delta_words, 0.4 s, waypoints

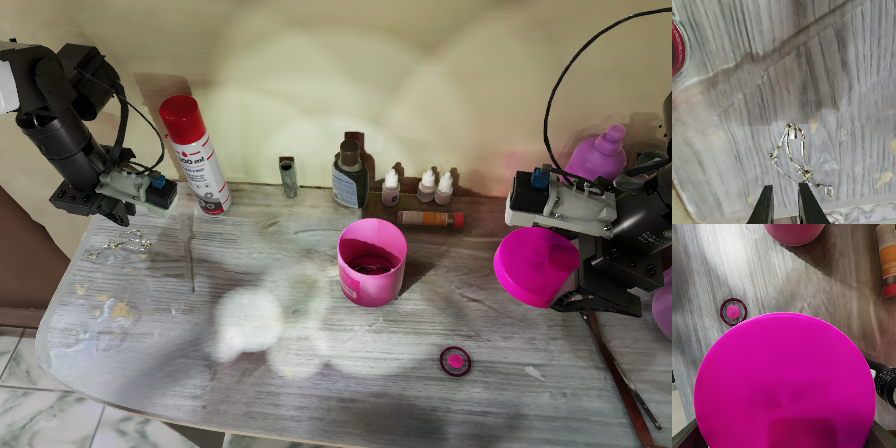R 226 450 253, -35 93 7, 27 3 96, 88. L -320 531 396, 8 100 -2, -27 0 -96, 17. Camera 595, -3 82 57, 100 4 0

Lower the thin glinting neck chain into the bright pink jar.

R right 0 tipaway 0 close 40 L left 8 down 8 near 7 tipnear 1 ccw 1 close 1
